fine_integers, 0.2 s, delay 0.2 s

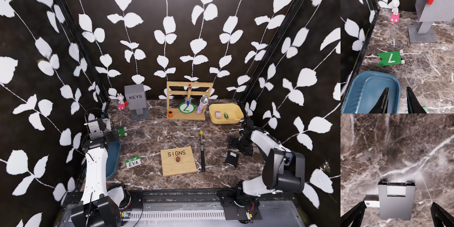R 248 -356 59, 8 -3 -100, -46 -89 -1, 91. L 297 383 201, 70 11 -71, 17 -99 1, 27. Camera -131 74 873, 64 -2 -77, -1 -100 1
24847,-35617,5899,30360,-7420,1350,9124,29715,38273,20057,-28405,-2453,-11771,2677

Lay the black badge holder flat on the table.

24571,-35328,4843,30280,-7580,1432,9282,29725,38276,20038,-28413,-2455,-11763,2695
